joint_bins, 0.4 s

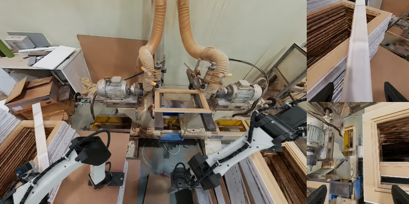R joints -65 74 102 -74 0 34, 131 -516 383, 30 -62 -72, -92 1 -39, 94. L joints 134 71 60 -91 61 102, -3 459 240, 69 55 -47, 62 -78 1, 76. Camera -111 -9 849, 66 -2 -75, 1 -100 3

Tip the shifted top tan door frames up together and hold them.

128 128 128 128 128 128 255 127 128 129 129 127 126 94
